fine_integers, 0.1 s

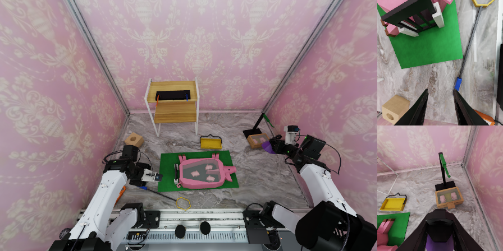R 334 -406 193, 85 6 -53, -2 -99 -15, 40. L 175 278 103, 18 -21 -96, -96 18 -22, 47. Camera -51 64 797, 63 0 -77, 0 -100 0
33361,-40615,19283,-26440,1329,-14539,4035,17521,27796,10257,-19548,24087,-4420,4694

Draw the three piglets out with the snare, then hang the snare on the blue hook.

35387,-41792,19908,-25470,-1085,-16291,2982,15281,29800,9146,-19621,24915,-1969,4594
